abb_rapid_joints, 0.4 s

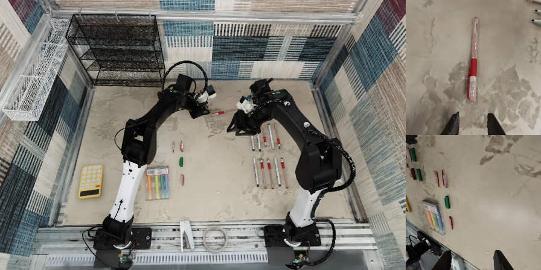R joints 17 107 94 -64 -33 21, 357 -105 160, 1 57 -82, -1 -82 -57, 41. L joints -22 144 125 -37 32 37, 530 -3 64, 23 -66 -71, -94 -35 3, 28. Camera -142 30 980, 51 -2 -86, -2 -100 1
T_ROB_R: MoveAbsJ [17.2,106.9,94.4,-64.4,-33.0,21.1], vmax, fine, tool0;
T_ROB_R: g_MoveTo 41.5;
T_ROB_L: MoveAbsJ [-21.7,143.9,125.4,-37.4,31.7,36.9], vmax, fine, tool0;
T_ROB_L: g_MoveTo 27.7;

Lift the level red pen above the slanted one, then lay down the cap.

T_ROB_R: MoveAbsJ [17.8,107.9,95.9,-65.1,-35.3,21.7], vmax, fine, tool0;
T_ROB_R: g_MoveTo 42.2;
T_ROB_L: MoveAbsJ [-21.7,145.3,125.7,-35.2,34.8,38.8], vmax, fine, tool0;
